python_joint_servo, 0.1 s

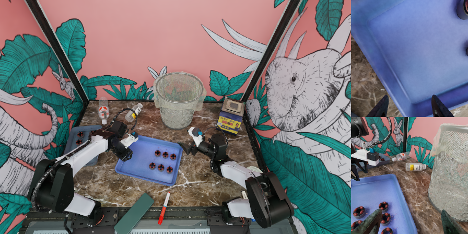R joints 18 76 26 39 -35 -10, 324 -103 185, 60 79 -16, 80 -60 5, 80. L joints -21 86 57 -48 4 21, 281 204 82, 18 -14 -97, -63 -78 -1, 54. Camera -125 -23 900, 63 -4 -77, -1 -100 4
right.servo_j([0.321, 1.335, 0.456, 0.681, -0.614, -0.177])
right.gripper.move(0.080)
left.servo_j([-0.371, 1.505, 0.999, -0.844, 0.073, 0.370])
left.gripper.move(0.054)

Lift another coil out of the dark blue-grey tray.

right.servo_j([0.349, 1.360, 0.458, 0.706, -0.593, -0.172])
left.servo_j([-0.217, 1.478, 0.994, -0.871, 0.101, 0.451])
